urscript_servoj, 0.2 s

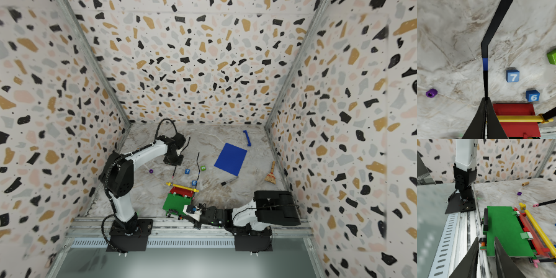R joints 86 82 9 55 8 3, 45 37 87, 20 93 -30, 98 -21 0, 25. L joints -32 107 83 -60 -2 -18, 319 117 83, 10 -2 -99, -23 -97 0, 4. Camera -133 -52 872, 64 -3 -76, 0 -100 4
servoj([1.5089, 1.4248, 0.1607, 0.9610, 0.1328, 0.0473]) # right
rq_move(186) # right
servoj([-0.5590, 1.8748, 1.4528, -1.0558, -0.0338, -0.3109]) # left
rq_move(245) # left

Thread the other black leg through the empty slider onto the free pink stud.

servoj([1.5137, 1.4229, 0.1573, 1.0043, 0.1534, 0.0555]) # right
rq_move(188) # right
servoj([-0.5592, 1.8746, 1.4541, -1.0715, -0.0353, -0.3094]) # left
rq_move(255) # left
